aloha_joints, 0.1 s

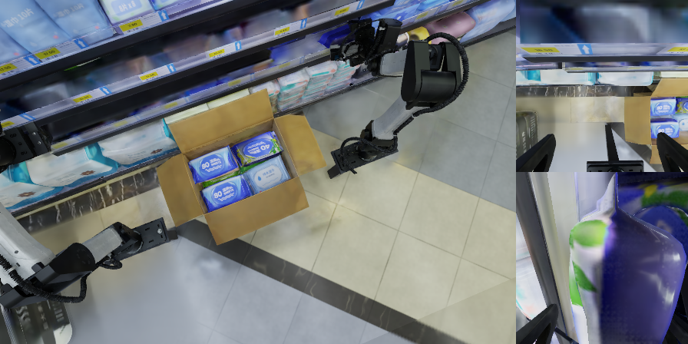R joints -24 95 30 28 -19 -104, 378 -507 348, 83 0 -57, 57 0 83, 93. L joints 14 77 97 -85 7 12, 270 445 602, 45 -2 -89, -1 -100 2, 94. Camera -93 17 1251, 16 -6 -98, -36 -93 0
[0.240, 1.343, 1.700, -1.482, 0.124, 0.214, 1.00, -0.412, 1.653, 0.531, 0.484, -0.335, -1.817, 0.99]

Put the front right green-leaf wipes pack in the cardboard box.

[0.240, 1.343, 1.700, -1.482, 0.124, 0.214, 1.00, -0.404, 1.637, 0.565, 0.431, -0.327, -1.815, 0.90]
